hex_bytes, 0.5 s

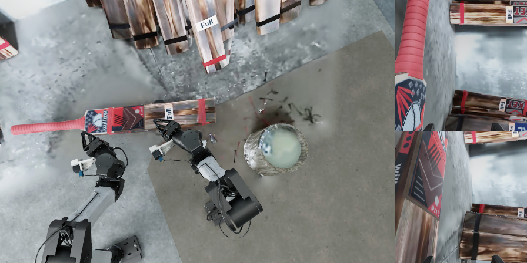R -152 817 174, -82 20 54, -6 -96 26, 46. L -416 810 128, -69 12 71, -5 -99 12, 46. Camera 947, 0 98 18, 100 0 0

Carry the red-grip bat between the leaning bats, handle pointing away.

88765672888176A8B24DC7D566B73890F72D92F58B
